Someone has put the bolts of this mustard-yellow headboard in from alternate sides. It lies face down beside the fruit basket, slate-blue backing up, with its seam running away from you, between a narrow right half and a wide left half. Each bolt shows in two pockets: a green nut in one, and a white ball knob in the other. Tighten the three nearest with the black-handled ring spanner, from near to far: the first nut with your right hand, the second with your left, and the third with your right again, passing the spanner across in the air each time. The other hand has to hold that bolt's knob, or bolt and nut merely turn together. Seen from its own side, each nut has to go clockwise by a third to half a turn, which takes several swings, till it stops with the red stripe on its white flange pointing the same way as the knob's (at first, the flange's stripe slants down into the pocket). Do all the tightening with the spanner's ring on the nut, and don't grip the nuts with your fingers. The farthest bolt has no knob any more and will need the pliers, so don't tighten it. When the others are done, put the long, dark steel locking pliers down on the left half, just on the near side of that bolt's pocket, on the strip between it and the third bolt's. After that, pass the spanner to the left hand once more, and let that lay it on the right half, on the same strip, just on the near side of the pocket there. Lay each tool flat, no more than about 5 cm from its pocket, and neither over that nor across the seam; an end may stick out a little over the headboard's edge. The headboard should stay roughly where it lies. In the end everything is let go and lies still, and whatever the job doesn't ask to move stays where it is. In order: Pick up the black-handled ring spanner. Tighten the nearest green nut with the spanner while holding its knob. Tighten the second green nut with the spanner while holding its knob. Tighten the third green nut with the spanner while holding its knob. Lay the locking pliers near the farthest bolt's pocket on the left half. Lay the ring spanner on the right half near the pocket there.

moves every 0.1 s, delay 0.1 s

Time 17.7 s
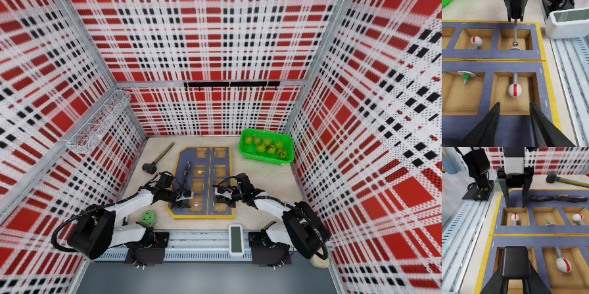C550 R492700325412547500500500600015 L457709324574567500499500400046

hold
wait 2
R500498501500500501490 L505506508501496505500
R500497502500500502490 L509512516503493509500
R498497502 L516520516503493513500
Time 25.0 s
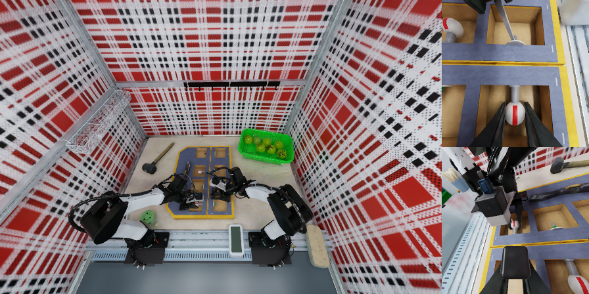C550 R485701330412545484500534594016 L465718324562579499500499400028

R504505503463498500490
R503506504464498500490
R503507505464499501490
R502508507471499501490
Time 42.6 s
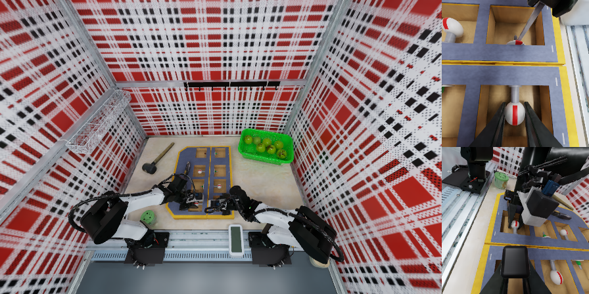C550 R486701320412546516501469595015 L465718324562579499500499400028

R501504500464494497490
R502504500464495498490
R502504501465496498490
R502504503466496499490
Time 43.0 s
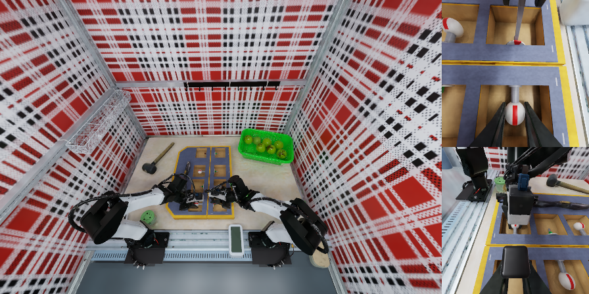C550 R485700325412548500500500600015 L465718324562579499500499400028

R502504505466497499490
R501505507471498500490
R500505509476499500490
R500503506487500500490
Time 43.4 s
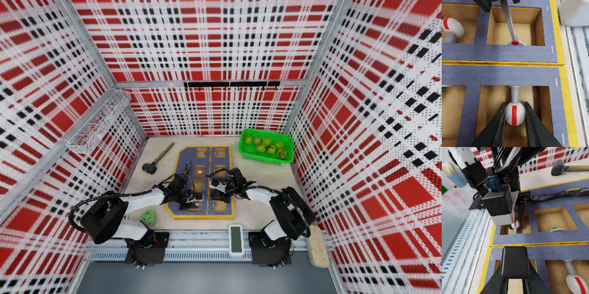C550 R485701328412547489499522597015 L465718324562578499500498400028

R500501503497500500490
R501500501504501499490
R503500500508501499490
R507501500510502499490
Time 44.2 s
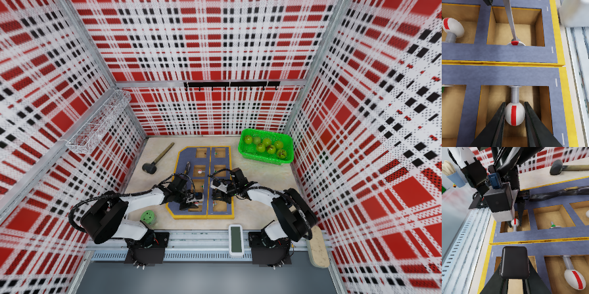C550 R487700328412547491500519598015 L465718324562578499501498400028

R513504493499498500490
R515504493497498499490
R515504493497497499490
R514503493497498500490
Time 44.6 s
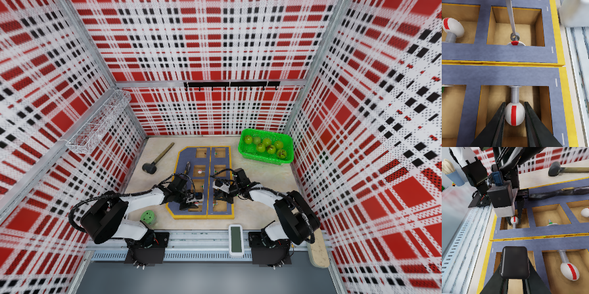C550 R491700328412547492501517598015 L465718324562578499501498400028

R513503494498498500490
R507503496
R503504497497498499490
R501504496497498499490
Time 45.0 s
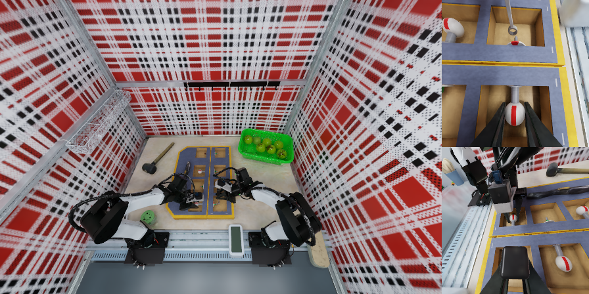C550 R493700329412547493501516599015 L465718324562578499501498400028

R501504497497499499490
R502504497497499499490
R502504497497499499490
R502504497497499499490
R502504497497499499490
R502504498497499499490
R501503498497499500490
R500502499
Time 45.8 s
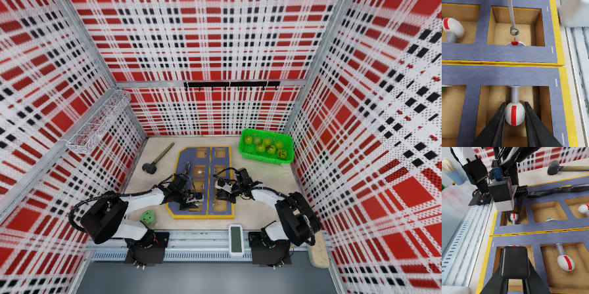C550 R493700328413548492501518598015 L465718324562578499501498400028

hold
hold
hold
hold
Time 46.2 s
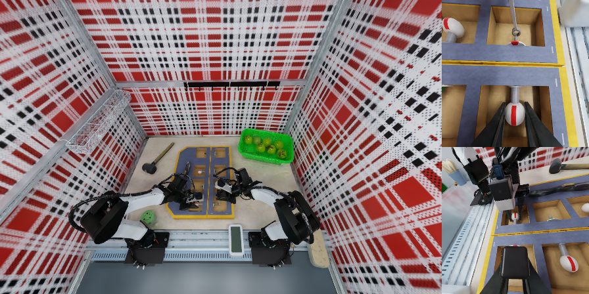C550 R493701328412547491500519598015 L465718324562578499501498400028

hold
hold
R504490497504501498490 L498500496500502500515
R507479494507501496490 L497499491499503499515
R498459503513503497490 L491490485497505493514
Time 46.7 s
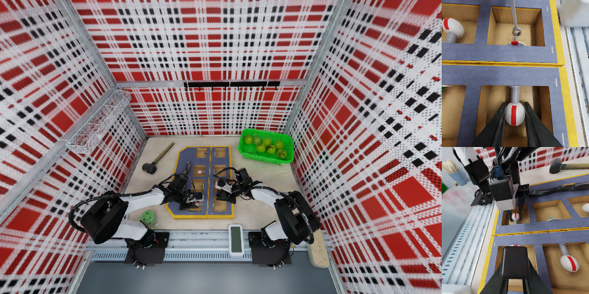C550 R493700327413548491500519598015 L465718324563578499500499400035

R488445514517505499490 L483482477493507489500
R466456529515504500490 L481460487494504483500
R451474539512505500490 L485443495495501479500
R453499536506504499490 L498434503494500480500
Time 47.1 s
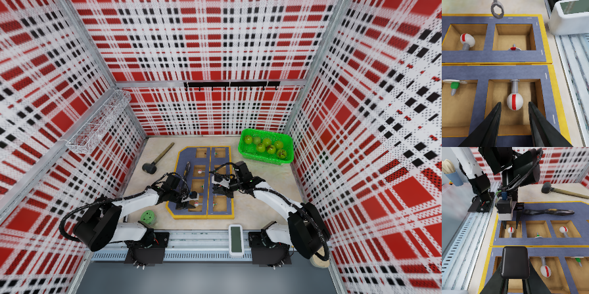C550 R487683332411546498499502600015 L462711324572569499498501400042

R461513529504504498490 L511429509493499481500
R483510515503503499490 L522433510491500484500
R495502505502502499490 L524440509488500485500
R501496503503502500490 L524440510488500486500
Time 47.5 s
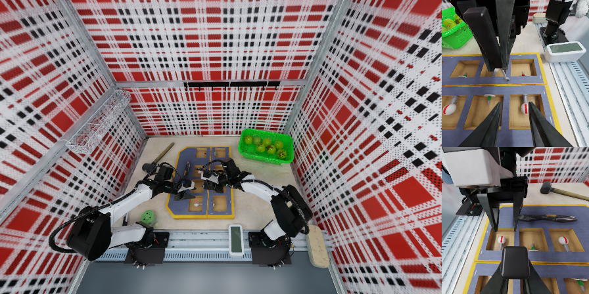C550 R476688338413549497498502600015 L465691331585553502499505400042

R501495502503502500490 L525439513490501486500
R501495503503503500490 L521446511493501488500
R501495502503503500490 L516454508495501491500
R501495502503503500490 L506474500495500496500
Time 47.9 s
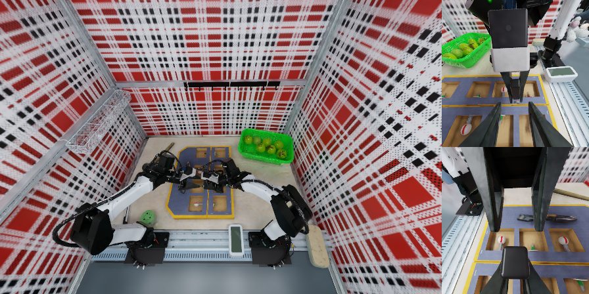C550 R476688338413549497498502600015 L473673338591540500499504400042

R501495503503502500490 L499488495496499500500
R500496502502502501490 L497496493495499501500
R500498501 L497497493495499501500
L496497493495499501500
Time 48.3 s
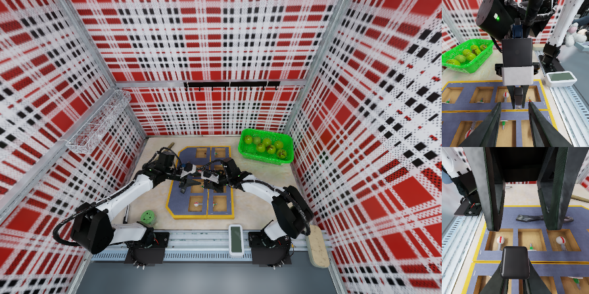C550 R477686339413549499499500600015 L474670339593538500499504400042

L497497493495499501500
R500502499 L497497493495499501500
R500503498 L497496492495499501500
R500502499 L497497493496499501500
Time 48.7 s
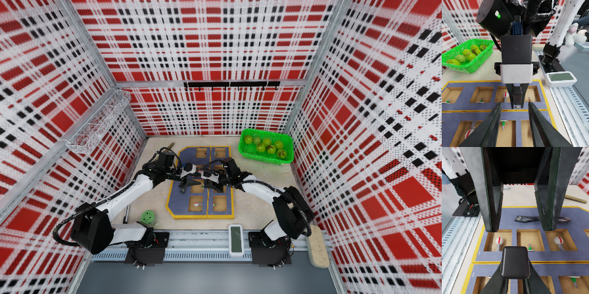C550 R477686339412548501501499600015 L474669339593538500499503400042

R500502499 L498499494496499501500
L499500497497500501500
L499502499
hold
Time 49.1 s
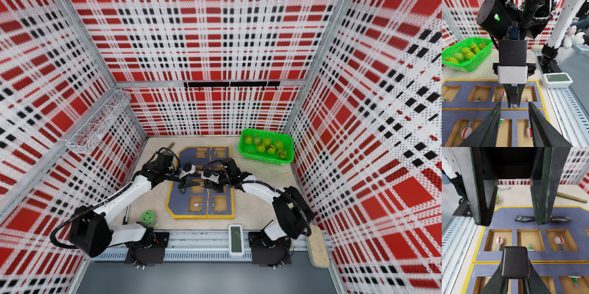C550 R477686339412548501500500600015 L473669337592539500500500400042

hold
L501499501
L501498502
L501498502
L501499502
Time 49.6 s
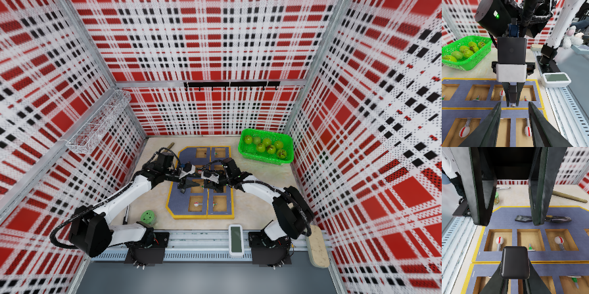C550 R477686339412548501500500600015 L473669337592539499500499400042

hold
hold
hold
hold
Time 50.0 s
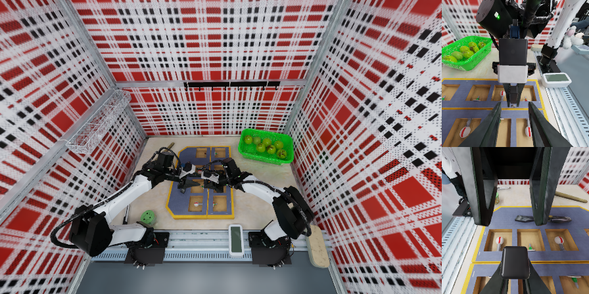C550 R477686339412548501500500600015 L473669337592539499500499400042

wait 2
L508504505501499500500
L516510510501497499500
L522514509
L523517507499496500500
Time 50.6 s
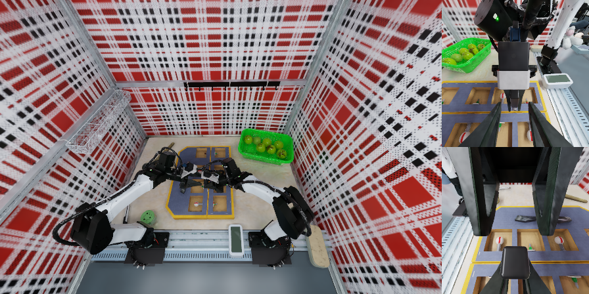C550 R477686339412548501500500600015 L476670338593538498498500400042

L517518503498496502500
L512517502497497503500
L504508502499497502500
L499501502500497501500
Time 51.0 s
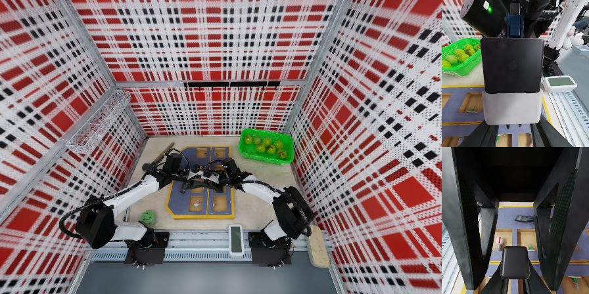C550 R477686339412548501500500600015 L483673337593537496496499400042

L498499502501497501500
L498500502501497501500
L498500501501497501500
L498500502501497501500
L498500502501497501500
L498500502501497501500
L498500501500497501500
L498500501
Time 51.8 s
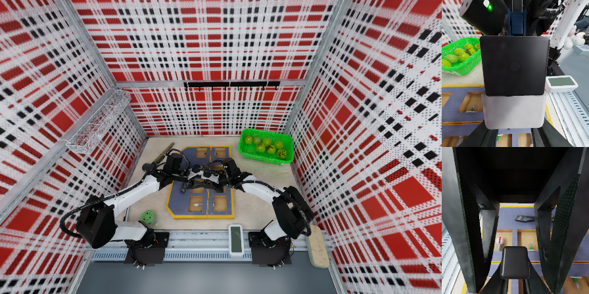C550 R477686339412548500500500600015 L483673338593538498498500400042

L499501500
L499503500
L499503499
L499503499
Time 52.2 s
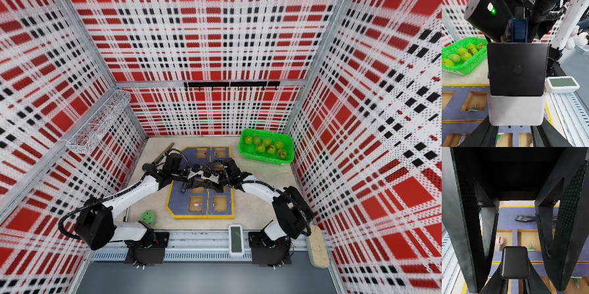C550 R477686339412548500500500600015 L482672338592538499499500400042

hold
hold
hold
L500500500500500500460
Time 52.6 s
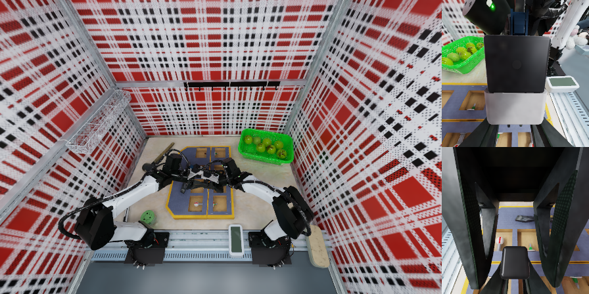C550 R477686339412548500500500600015 L482673338592538499499500400042

L500500500500500500460
L500500500500500500479
L500500500501500500485
L500500500501500500485
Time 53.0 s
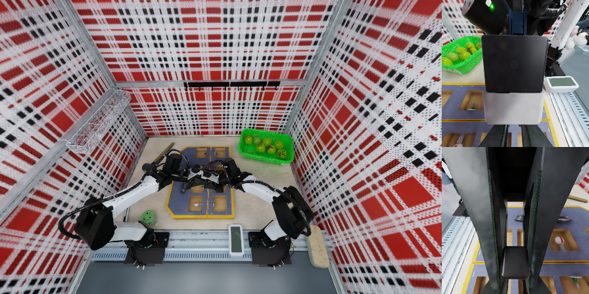C550 R477686339412548500500500600016 L482673337592538499499499400016

L500500500501500500485
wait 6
R501494499501499500531
R502490498501498501531
R512487495501497500524 L499503499498502500490
R522485494502496499500 L499505497496504501490
R533498503503497496500 L488501497496506501490
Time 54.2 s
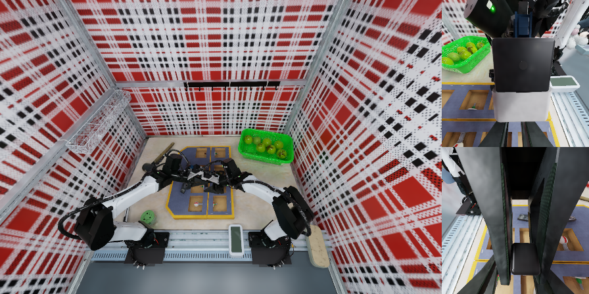C550 R478687337413549498498501600045 L482673338592539500500500400016

R540514513504497493500 L477496499495508501490
R540533523504498489500 L464493515499506499490
R537545528505498486500 L458493527503506496490
R534550528504498486500 L462517528502504496490
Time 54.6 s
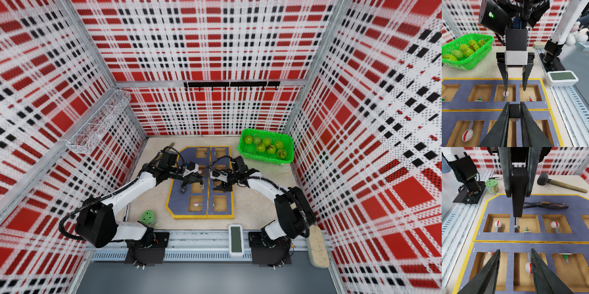C550 R490693342416555499499500600045 L474672343591541500499501400016

R534549528504499486500 L469537526500502497490
R530540525503500488500 L489544512498502498490
R524531522502501490500 L503542504497501498490
R513514512502501495500 L511527497496502498490
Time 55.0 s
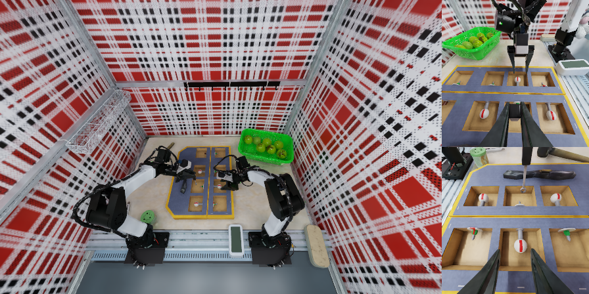C550 R500708350423564499499501600045 L464684352591542503502502400016

R505502505 L513515496495502498490
R502497502 L509501498497502498490
R502497502 L503494498497501497490
R502497501 L501495499497500498490
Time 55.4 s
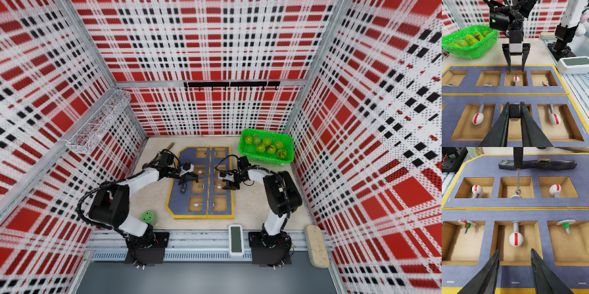C550 R502711351425566499499501600045 L466688351591541502500503400016

R502497501 L501496498497501498490
R502497502 L502496498497501498490
R502497501 L501496498497501498490
R501497501 L501496498497501498490
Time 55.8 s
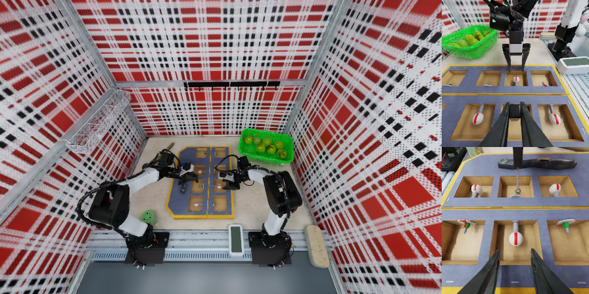C550 R502711351425566500500500600045 L466688351591541502500503400016

R501497500 L501496498497501498490
R500498500 L502496497497501498490
L502496497497501498490
L502496498498501498490
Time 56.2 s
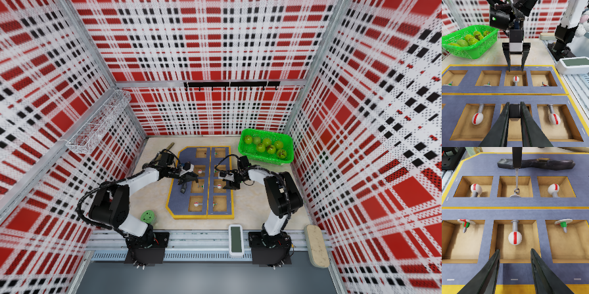C550 R503710352426567501500499600045 L466688351591541501500502400016

L501496499
L501497500
L501498500
hold
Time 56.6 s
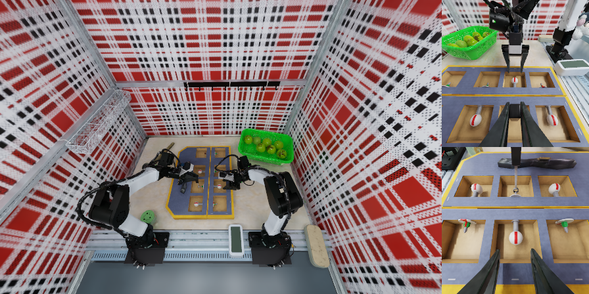C550 R503710351426567500500500600045 L467687351592539500500500400016

hold
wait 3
R496508505500502496500 L499499500499500499490
R492516510501504491500 L498497499498501498490
R486524509501504487500 L500498500499500499490
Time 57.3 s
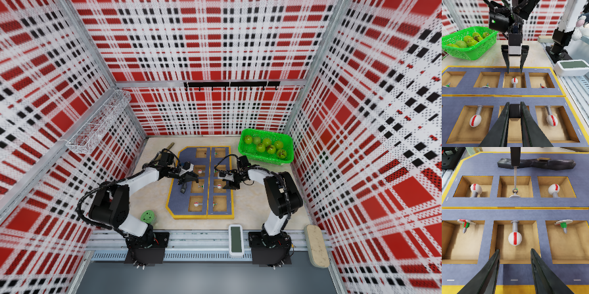C550 R502710352427568501500498600045 L467686350592539500500500400016

R483531507499504485500 L502499501
R485531503498503487500 L503501502
R487526502498503489500 L504502503501499501490
R494517501498502494500 L505502503
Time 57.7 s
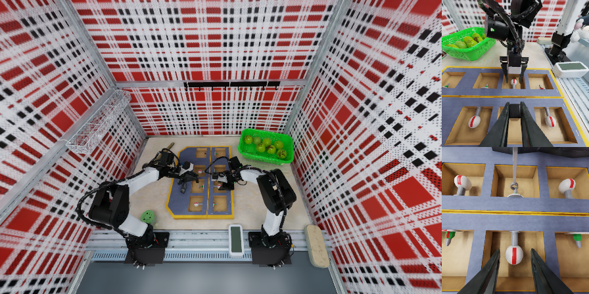C550 R495716352435576500498498600045 L467686350592538499500498400016

R499509500498502498500 L507503503502499502490
R503507501 L505503502
R503507501 L503503501501500502490
R503508501 L501502500
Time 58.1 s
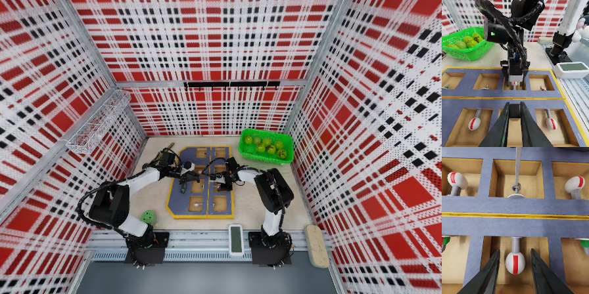C550 R494717352438578500497498600045 L468686351592539500500499400016

R503507501 L501502500
R503507501 L501502500
R503507501 L501502500
R502507500 L501502500
R502507499 L501502501
R502506499 L500502501
